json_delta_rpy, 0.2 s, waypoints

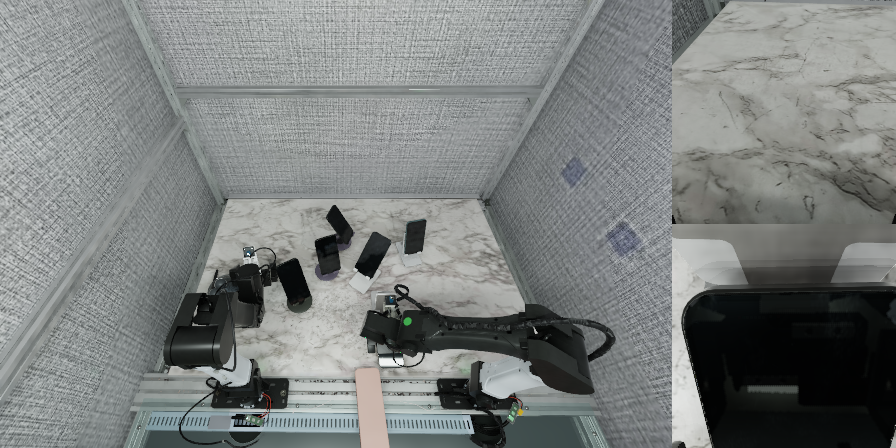R 131 -82 35, 30 2 -96, 4 -100 -1, 98. L 367 350 66, 89 24 -40, 23 -97 -8, 98. Camera -127 67 876, 64 1 -77, 0 -100 -1

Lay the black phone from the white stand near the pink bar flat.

{"right": {"position": {"x": -0.6, "y": -2.0, "z": -6.2}, "rotation": {"roll": -0.9, "pitch": 0.2, "yaw": 0.4}}}
